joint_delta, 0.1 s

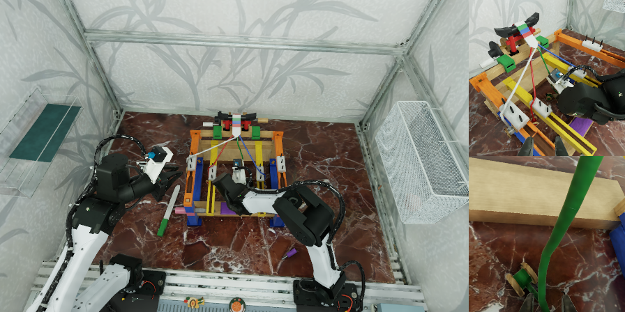R joints 50 118 66 -1 45 30, 382 -32 36, 81 -13 -58, -3 -98 19, 21. L joints -10 44 52 -32 31 14, 246 162 298, 65 -66 -37, -71 -70 -1, 16. Camera -155 -23 967, 57 3 -82, 6 -100 0

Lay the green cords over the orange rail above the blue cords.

R498504500512503494494 L500500500500500500501
